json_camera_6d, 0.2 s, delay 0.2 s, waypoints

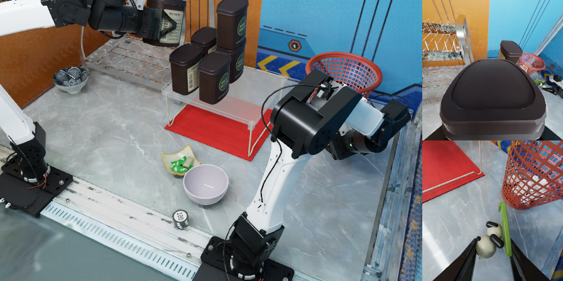R 333 4 1062, -15 2 99, 92 -37 15, 49. L -120 -289 965, 62 -16 77, 76 36 -54, 66. Camera 807, 0 -73 -68
{"right": {"position": [0.333, 0.004, 1.062], "rotation": [-0.370, -0.928, -0.035, 0.916, -0.371, 0.149], "gripper": 0.049}, "left": {"position": [-0.120, -0.289, 0.965], "rotation": [0.191, -0.920, -0.344, 0.762, 0.359, -0.539], "gripper": 0.066}}

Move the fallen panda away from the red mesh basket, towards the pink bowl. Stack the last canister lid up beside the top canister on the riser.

{"right": {"position": [0.295, 0.003, 1.053], "rotation": [-0.448, -0.879, -0.162, 0.846, -0.476, 0.242], "gripper": 0.006}, "left": {"position": [-0.080, -0.364, 0.969], "rotation": [-0.005, -0.851, -0.526, 0.777, 0.328, -0.538], "gripper": 0.025}}
